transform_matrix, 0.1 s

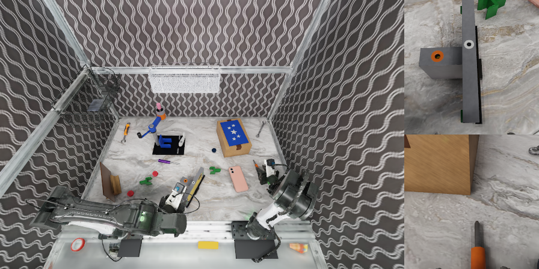R 305 -399 51, 88 27 -39, 28 -96 -2, 40. L 95 27 168, 64 -35 -69, -48 -88 -1, 44. Camera -105 -61 883, 62 0 -79, 0 -100 1
right matrix: 0.382 0.280 0.881 0.305 0.092 -0.960 0.266 -0.399 0.920 -0.021 -0.392 0.051; gripper: 0.040
left matrix: 0.599 -0.484 0.638 0.095 -0.336 -0.875 -0.347 0.027 0.727 -0.007 -0.687 0.168; gripper: 0.044

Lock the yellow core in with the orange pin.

right matrix: 0.393 0.248 0.886 0.314 0.085 -0.969 0.234 -0.403 0.916 -0.017 -0.401 0.039
left matrix: 0.598 -0.483 0.639 0.095 -0.337 -0.875 -0.347 0.027 0.727 -0.008 -0.687 0.168
